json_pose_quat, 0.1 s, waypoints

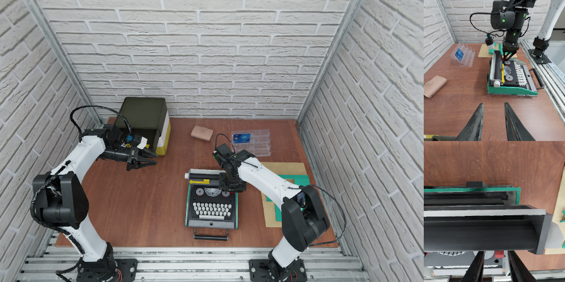R 270 -145 105, 12 0 -99, -5 -100 0, 31. L 333 156 225, 2 -94 -34, -100 -2 0, 31. Camera -124 -56 905, 63 -1 -78, 0 -100 1
{"right": {"position": [0.270, -0.145, 0.105], "rotation": [0.000, -0.998, 0.027, -0.059], "gripper": 0.031}, "left": {"position": [0.333, 0.156, 0.225], "rotation": [0.404, 0.583, -0.573, 0.411], "gripper": 0.031}}

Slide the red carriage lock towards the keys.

{"right": {"position": [0.268, -0.148, 0.101], "rotation": [-0.003, -0.999, 0.023, -0.047], "gripper": 0.030}, "left": {"position": [0.333, 0.156, 0.226], "rotation": [0.404, 0.582, -0.575, 0.410], "gripper": 0.029}}
